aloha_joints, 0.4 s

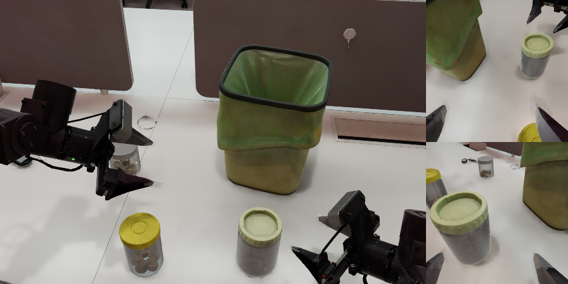R joints -8 32 11 -12 -58 -29, 201 -184 124, 54 78 -33, 81 -58 -3, 88. L joints -11 62 50 -31 48 49, 254 119 219, 30 -83 -47, -95 -25 -16, 88. Camera -249 -62 701, 76 9 -64, 12 -99 0
[-0.199, 1.085, 0.865, -0.542, 0.838, 0.852, 1.00, -0.143, 0.565, 0.193, -0.215, -1.004, -0.513, 1.00]

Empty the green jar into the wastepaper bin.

[-0.407, 1.515, 1.395, -1.089, 0.829, 1.305, 1.00, -0.003, 0.813, 0.236, -0.183, -1.077, -0.737, 1.00]
